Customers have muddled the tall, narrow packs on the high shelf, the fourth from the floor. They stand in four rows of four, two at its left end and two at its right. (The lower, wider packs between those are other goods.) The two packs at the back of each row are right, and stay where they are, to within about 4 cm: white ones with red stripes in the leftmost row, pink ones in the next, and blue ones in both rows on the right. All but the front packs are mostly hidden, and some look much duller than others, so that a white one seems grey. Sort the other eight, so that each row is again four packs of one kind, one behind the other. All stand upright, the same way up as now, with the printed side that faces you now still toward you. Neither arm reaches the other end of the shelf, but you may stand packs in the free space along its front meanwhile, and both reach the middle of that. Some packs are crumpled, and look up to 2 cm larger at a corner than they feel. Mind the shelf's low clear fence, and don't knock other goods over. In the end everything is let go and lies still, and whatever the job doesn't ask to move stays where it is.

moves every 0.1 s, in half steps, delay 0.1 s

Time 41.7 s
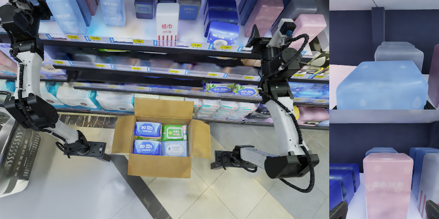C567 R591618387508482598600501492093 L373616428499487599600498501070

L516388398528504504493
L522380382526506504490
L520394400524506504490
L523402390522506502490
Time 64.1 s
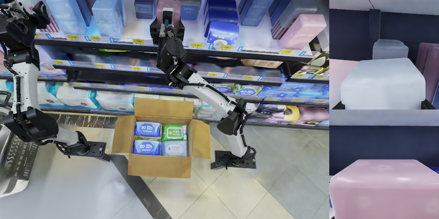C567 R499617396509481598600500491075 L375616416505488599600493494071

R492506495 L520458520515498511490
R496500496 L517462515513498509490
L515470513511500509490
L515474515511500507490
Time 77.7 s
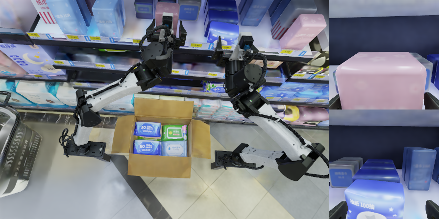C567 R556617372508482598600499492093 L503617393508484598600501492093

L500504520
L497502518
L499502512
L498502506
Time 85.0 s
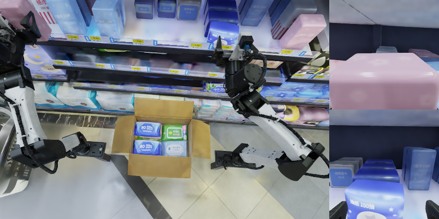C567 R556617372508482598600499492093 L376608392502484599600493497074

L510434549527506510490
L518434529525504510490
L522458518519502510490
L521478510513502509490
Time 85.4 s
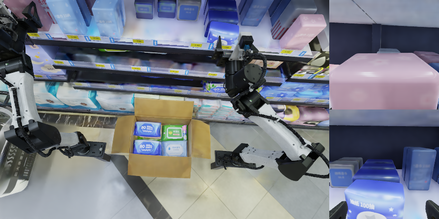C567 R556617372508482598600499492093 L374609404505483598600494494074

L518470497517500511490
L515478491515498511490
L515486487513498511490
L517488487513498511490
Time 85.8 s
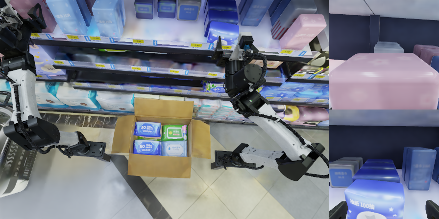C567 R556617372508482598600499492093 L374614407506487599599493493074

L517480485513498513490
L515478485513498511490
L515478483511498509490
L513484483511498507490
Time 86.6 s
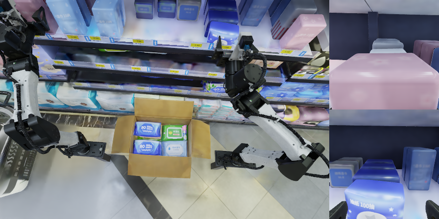C567 R556617372508482598600499492093 L375617408507486599600497493074

L513502485
L511502487
L511502487
L511502487
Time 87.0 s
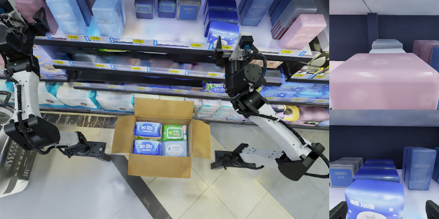C567 R556617372508482598600499492093 L375617408507485599600498492074

L511502487
L511502487
L509502489
L505500494
L502500496
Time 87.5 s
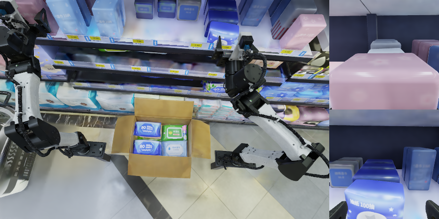C567 R556617372508482598600499492093 L376617407507484598600500493074

hold
hold
hold
hold
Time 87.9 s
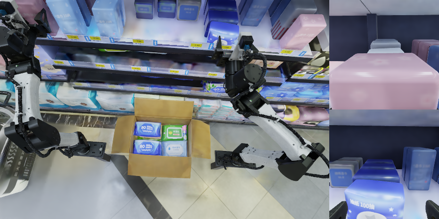C567 R556617372508482598600499492093 L376617407506484599600499494074

hold
hold
L500500498498500498521
L502500496498500498521
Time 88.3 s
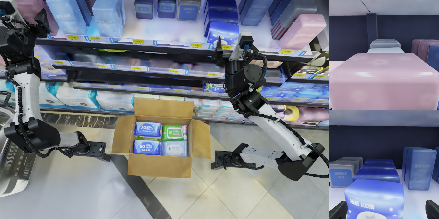C567 R556617372508482598600499492093 L376617406506485599600499494077

L502498496500500500515
L496492498
L495486486506498502500
L496484476506498503500
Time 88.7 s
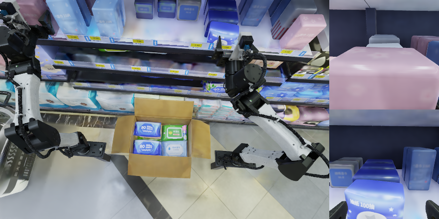C567 R556617372508482598600499492093 L377619406507488599600497493093

L494480456506498503500
L495474438508500503500
L494470422508500503500
L493472414508500503500
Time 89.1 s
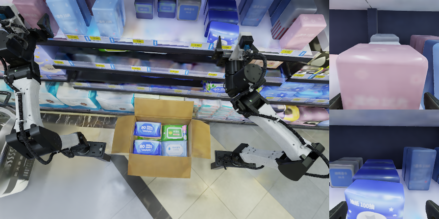C567 R556617372508482598600499492093 L377619402506489599600497494093

L522480430506504505500
L546488448504506504500
L570496470502506504500
L581500485
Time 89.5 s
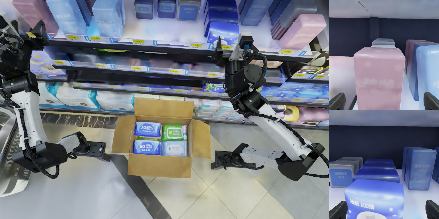C567 R556617372508482598600499492093 L380615388505486599600497494093

L560500493
L548500494502492506500
L540498495504490506500
L544496496504492506500
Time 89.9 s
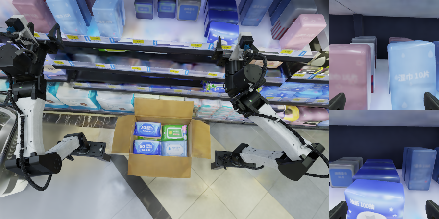C567 R556617372508482598600499492093 L394617386510487599599496489093

L530490496506490505500
L516488497506488505500
L512488497506488505500
L512488495508492505500
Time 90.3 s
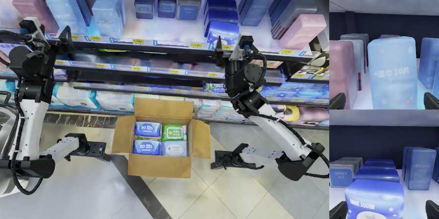C567 R556617372508482598600499492093 L402618386510488599599496489093

L512486495508492505500
L510484495508494505500
L510480497510494505500
L510480497510494505500
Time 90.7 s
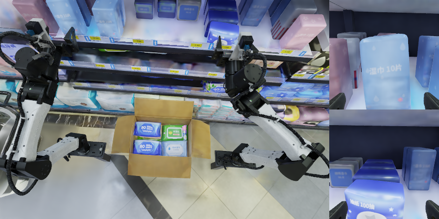C567 R556617372508482598600499492093 L405619385509489599599497490093

L510480497510496505500
L506480498510496505500
L500478498510496505500
L498478498510496503500
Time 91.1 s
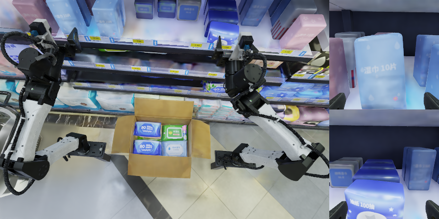C567 R556617372508482598600499492093 L407619385509490599600498491093

L498478498510498503500
L498478498510498503500
L498478498510498503500
L498478498510498503500
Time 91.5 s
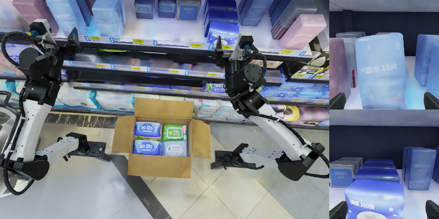C567 R556617372508482598600499492093 L407619385508490599600498492093

L498478498510500501500
L500482500508500501500
L500488500
L500494502
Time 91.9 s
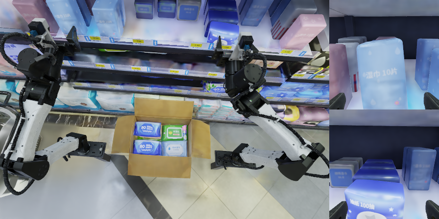C567 R556617372508482598600499492093 L407617385507486599600500492093

hold
hold
L500504502
L500504502
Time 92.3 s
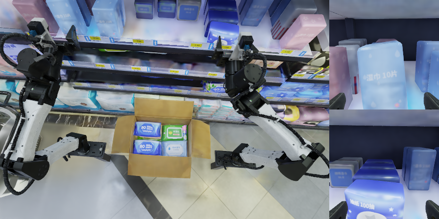C567 R556617372508482598600499492093 L407616385507485599600500493093

L500504502
L500504502
L500504502
L500504502
L500504502
L501506516
L500508530
L504508546
L502500552
L503486534
L501472512508504497500
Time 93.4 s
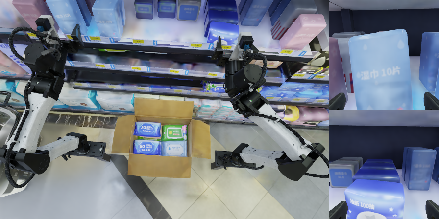C567 R556617372508482598600499492093 L408622393506490599600501494093

L501460492512504497500
L501456488514504497500
L501462488512504497500
L501466490510504497500
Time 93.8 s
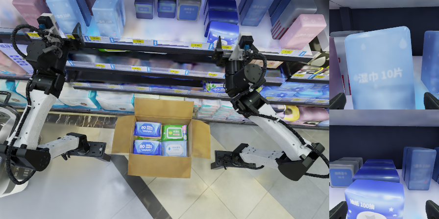C567 R556617372508482598600499492093 L408622394506490599600501494093

L500470502508504497500
L501480514506502498500
L503494532
L505508542
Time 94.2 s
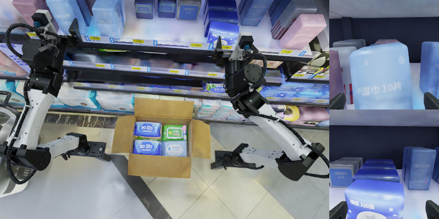C567 R556617372508482598600499492093 L407616393507484598600500493093

L505512542
L503508532
L502502524
L502500522
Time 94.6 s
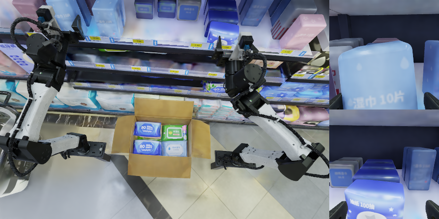C567 R556617372508482598600499492093 L408617399508485599600501492093

L502502524
L502506526
L502508524
L501508516
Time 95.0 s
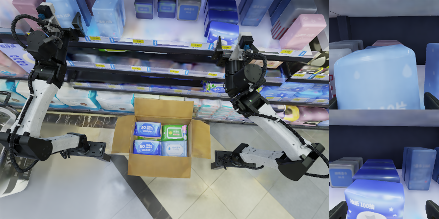C567 R556617372508482598600499492093 L408617402508484598600500492093

L501506512
L501506508
L501506508
L501508508
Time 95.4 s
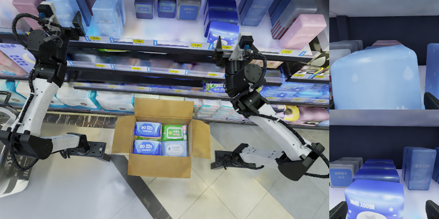C567 R556617372508482598600499492093 L408616403508484598600500492093

L501510508
L501508508
L500506506
L500504502
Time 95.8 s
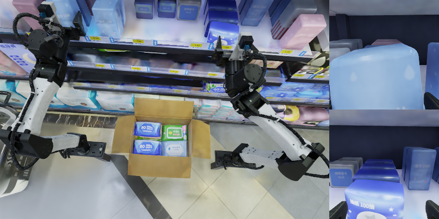C567 R556617372508482598600499492093 L409617404508485599600500492093

hold
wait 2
L500500498500500500493
L500498498500500500493
L500498496500500500486
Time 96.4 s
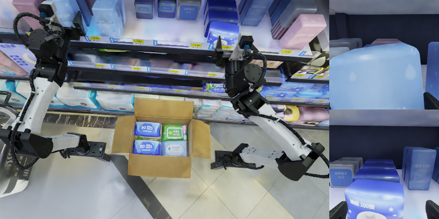C567 R556617372508482598600499492093 L409617404508485599600500492089

L500496496500500500486
L500478494502500500486
L500460494504500500486
L501422486512500499486
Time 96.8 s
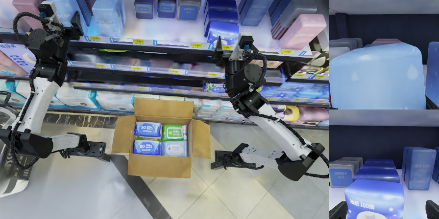C567 R556617372508482598600499492093 L408617404508486599600500492077

L498384476522500498486
L497366462528500498486
L496364456530500498493
L503400440522500500493
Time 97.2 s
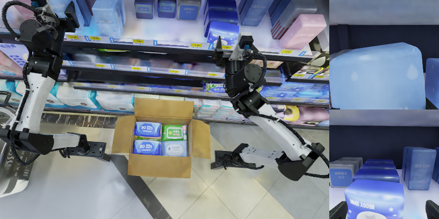C567 R556617372508482598600499492093 L408608404508483598600499492074

L510438431514500501493
L528472419508500501490
L538476401508498501490
L539474390512496501490
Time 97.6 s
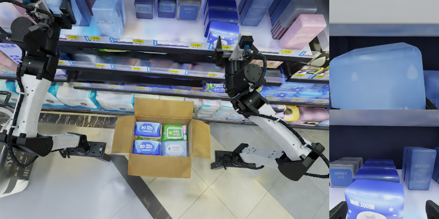C567 R556617372508482598600499492093 L410599399509478597600499490074

L536476397512490499490
L535486409510486499490
L521492436508484499490
L527494458508484499490
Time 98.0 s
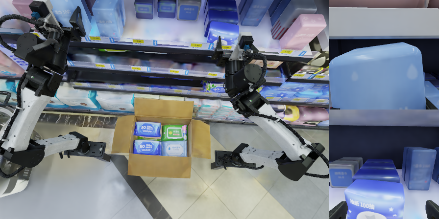C567 R556617372508482598600499492093 L424598383515476596599501485074

L534486471510482497490
L548480472512484495490
L562480479512486495490
L561486487510486495490
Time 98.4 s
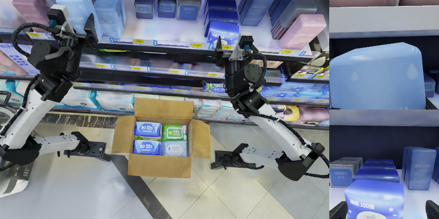C567 R556617372508482598600499492093 L433599379514477596599502486074

L559482487509486493490
L531472483511486491490
L530464479513488489490
L534456475513488487490
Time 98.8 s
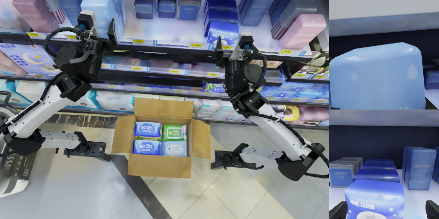C567 R556617372508482598600499492093 L449604380513479597599507488074

L550454472513490485490
L536460477511492487490
L539470485509492489490
L541472489507492489490
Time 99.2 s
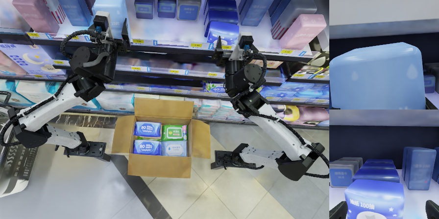C567 R556617372508482598600499492093 L459602378512476596599506489074

L549468486509494489490
L558474499507498491490
L558478517505498494490
L559476529505496492490
